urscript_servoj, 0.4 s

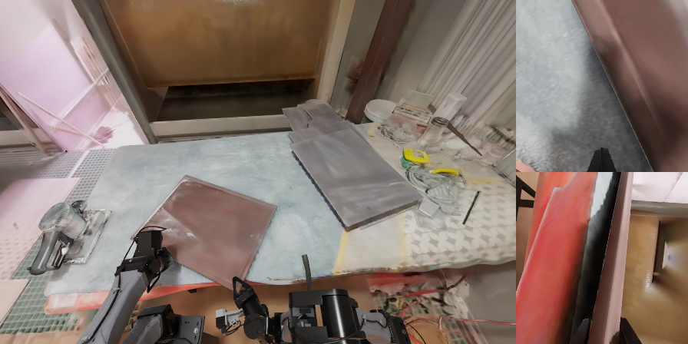R joints 90 130 45 69 53 -80, 136 113 21, 81 56 -19, 12 16 98, 21. L joints 9 54 26 -39 -14 -29, 192 398 43, 33 31 -89, 66 -75 -2, 0. Camera -54 19 825, 66 2 -75, 1 -100 -2
servoj([1.5655, 2.2690, 0.7797, 1.2017, 0.9217, -1.3989]) # right
rq_move(197) # right
servoj([0.1571, 0.9509, 0.4596, -0.6758, -0.2446, -0.5103]) # left
rq_move(255) # left

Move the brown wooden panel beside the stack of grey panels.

servoj([1.5538, 2.1016, 0.7732, 1.1705, 0.9074, -1.3930]) # right
rq_move(211) # right
servoj([0.1606, 0.9620, 0.4016, -0.5712, -0.2656, -0.5073]) # left
